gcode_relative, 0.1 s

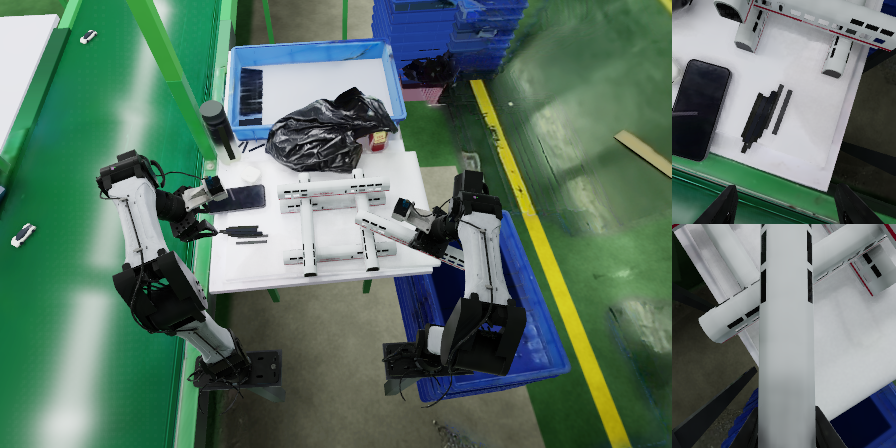R 250 -212 151, 23 40 -89, 87 -50 0, 34. L 304 273 193, 16 -46 -87, -93 -36 2, 65. Camera -145 -2 990, 47 -2 -88, -6 -100 0

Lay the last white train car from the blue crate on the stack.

T1 G91 G1 X5.4 Y21.9 Z3.5 A0.1 B0.0 C5.4 S23.3
T2 G91 G1 X-0.5 Y-0.3 Z0.8 A-0.2 B-0.1 C0.0 S66.3
